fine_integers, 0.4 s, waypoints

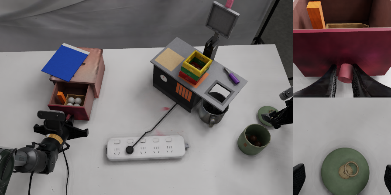R 412 -431 67, 50 26 -82, 47 -88 0, 98. L 403 258 47, 83 -9 -55, -11 -99 -1, 19. Camera 8 6 847, 51 -1 -86, -2 -100 0
41227,-43099,6714,-27878,-6964,-8701,9817,40311,25791,4740,27163,-1548,14727,1904

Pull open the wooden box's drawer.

40752,-43165,6317,-27903,-6852,-8605,9980,40313,25792,4738,27164,-1544,14724,0
